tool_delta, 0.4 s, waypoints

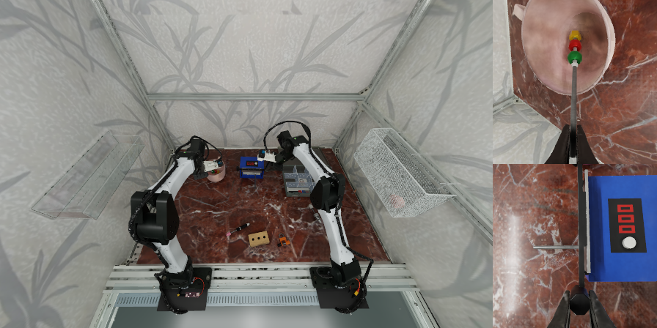R 107 681 524, -57 82 3, 5 -1 100, 16. L -240 660 492, -13 89 44, 29 46 -84, 6. Camera 798, -1 77 63, 100 1 0

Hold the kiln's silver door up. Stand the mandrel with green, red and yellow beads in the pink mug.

R500500500500500500484 L499503501499500500513
